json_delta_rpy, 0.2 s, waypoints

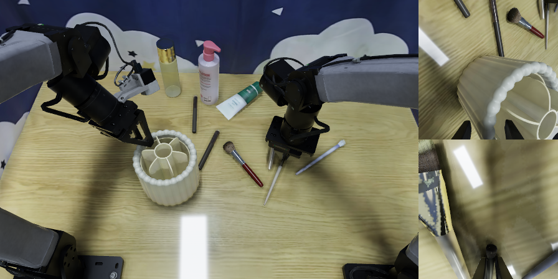R 269 -127 13, -1 -2 -100, -37 -93 2, 11. L 240 184 117, -9 -53 -85, -50 -71 50, 36. Camera -73 36 616, 53 2 -85, 3 -100 -1

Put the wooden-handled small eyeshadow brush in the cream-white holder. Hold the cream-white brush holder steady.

{"right": {"position": {"x": 3.6, "y": 1.8, "z": -2.8}, "rotation": {"roll": 0.6, "pitch": -0.5, "yaw": 0.0}, "grip": 0.02}, "left": {"grip": 0.31}}
